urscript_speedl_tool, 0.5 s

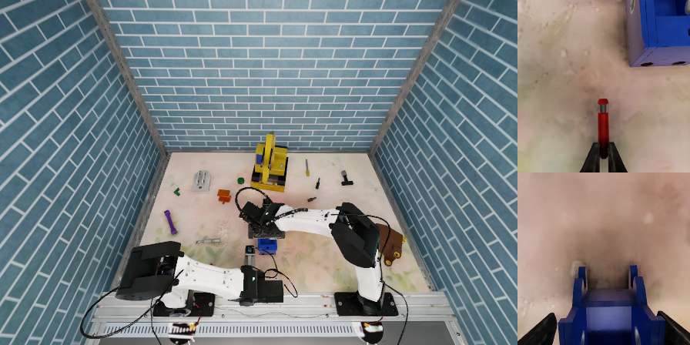R 35 828 384, 0 94 33, 100 0 1, 91. L -25 837 218, 1 87 49, 100 0 0, 9. Camera 874, 1 77 64, 100 -1 0

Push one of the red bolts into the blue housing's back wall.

speedl(in_tool([0.046, -0.005, -0.101, 0.17, 0.12, -0.22]), a=5) # right
rq_move(0) # right
speedl(in_tool([0.015, 0.014, -0.018, -0.04, 0.01, -0.04]), a=5) # left
rq_move(255) # left
